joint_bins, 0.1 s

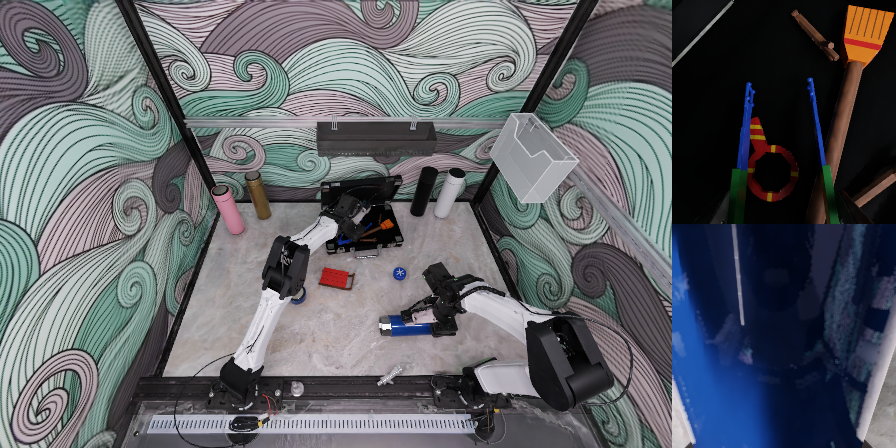R joints 20 78 37 -50 1 -74, 180 -243 33, 1 0 -100, 100 4 1, 65. L joints -30 147 124 -28 5 15, 552 -20 48, 50 -38 -78, -69 -72 -10, 59. Camera -131 56 876, 65 0 -76, 0 -100 -1

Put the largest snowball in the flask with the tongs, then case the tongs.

128 128 128 128 128 128 128 128 128 128 129 128 128 148
